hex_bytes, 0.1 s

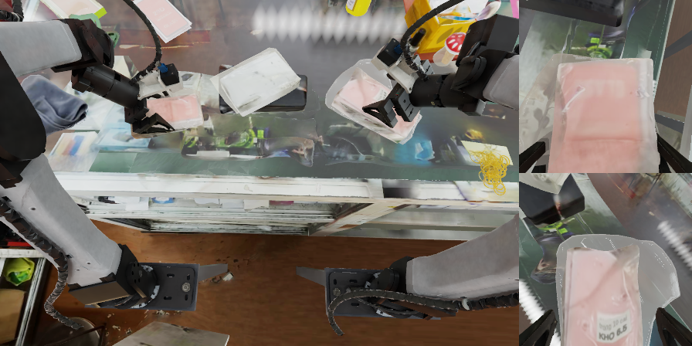R 260 491 344, -44 75 50, 60 -16 78, 93. L -222 546 329, 52 85 5, 22 -8 -97, 90. Camera 565, -1 95 31, 100 1 0

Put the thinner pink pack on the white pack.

8008008008008008000008AB80C77480D7FD7E938E
